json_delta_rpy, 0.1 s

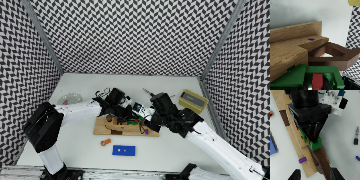R 229 -101 220, 47 41 -78, 87 -39 31, 42. L 280 -47 109, 0 -76 -65, -1 -65 76, 21. Camera -110 -51 817, 65 2 -76, 4 -100 1

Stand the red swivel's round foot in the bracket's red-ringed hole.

{"right": {"position": {"x": 14.1, "y": 1.3, "z": -5.1}, "rotation": {"roll": 1.0, "pitch": 0.7, "yaw": -0.8}, "grip": 0.47}, "left": {"position": {"x": 0.0, "y": 8.1, "z": 6.5}, "grip": 0.44}}
